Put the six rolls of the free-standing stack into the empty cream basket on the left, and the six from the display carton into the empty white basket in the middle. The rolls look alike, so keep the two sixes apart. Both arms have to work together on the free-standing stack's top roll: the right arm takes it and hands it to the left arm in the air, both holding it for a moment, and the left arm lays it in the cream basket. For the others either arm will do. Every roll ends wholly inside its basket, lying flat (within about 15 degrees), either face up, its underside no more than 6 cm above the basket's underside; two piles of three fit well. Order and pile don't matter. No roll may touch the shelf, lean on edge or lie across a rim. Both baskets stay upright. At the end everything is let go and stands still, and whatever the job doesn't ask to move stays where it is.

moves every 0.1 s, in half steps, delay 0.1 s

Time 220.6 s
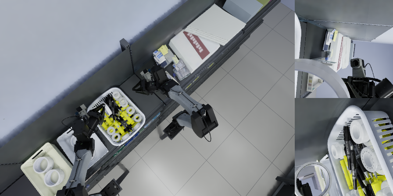C572 R484729334415553502553585498036 L440723308539530587509405528009

R594524553526540443500 L450476451486512557491
R598526550522540440500 L446476450486512559491
R600526550521542438500 L440484451483512562491
R602526548519544436500 L430494452481510564491
R603524546517544436500 L424502453479508566491
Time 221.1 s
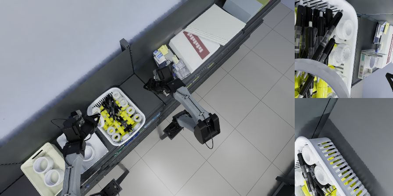C572 R500733338440577522577563490036 L433729296534560573536420548009

R603524542515546435500 L420508451477506565491
R601524540515548435500 L416516448473506565491
R598526538513548435500 L413522446469504564492
R596528537511550433500 L407528443467504564491
R596528535511550433500 L405536441463504564491
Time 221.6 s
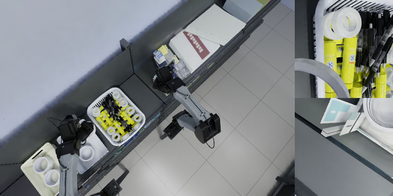C572 R519738344486591538591527468036 L421735283510585552566455560009

R594532537513548437500 L402544434459502563492
R591534541512546439500 L401546430457500563491
R576540537510532455500 L412536435467500550492
R562546533508520471500 L422532437473498537492
R546536518504510482500 L449528449479498521492
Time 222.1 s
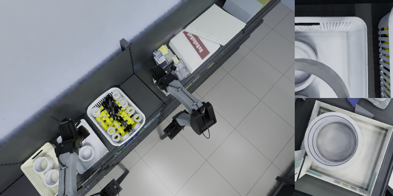C572 R530744353520587544586507449036 L406742274483592534576491564009

R537534497495504481500 L469520463486498512492
R525528493492500485500 L483514474491498507492
R521526493494500485500 L489516474492496503492
R521526493494500487500 L489514476494494503492
R519526493494500487500 L489514476494494503492
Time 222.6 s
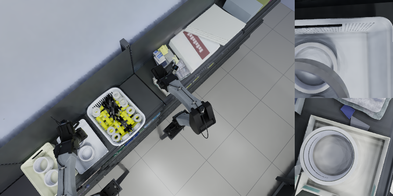C572 R533746353523587544585504447036 L403744271479593531577496564009

R517520492495500489500 L492508483496496501492
R511510495497500494500 L495500491
R506504499 L499496496
L501498496
L501498496
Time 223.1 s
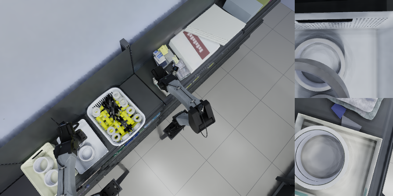C572 R535748352527587542585499447036 L402745269478593528576499565009

L500496498
L500494500
L500494500
L500494502
hold
